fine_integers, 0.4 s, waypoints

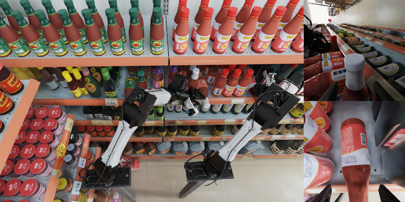R 377 -579 76, 64 0 -77, -10 -99 -9, 72. L 352 -259 54, -8 -91 -41, -4 41 -91, 55. Camera -172 25 881, 55 -2 -84, -7 -100 -2
37667,-57851,7604,-29073,1906,-10443,7207,35197,-25875,5430,-192,-25622,16568,5526

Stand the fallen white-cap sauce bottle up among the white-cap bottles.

37667,-57851,7604,-29078,1900,-10461,7166,35216,-29748,3929,41,-25695,16739,5430
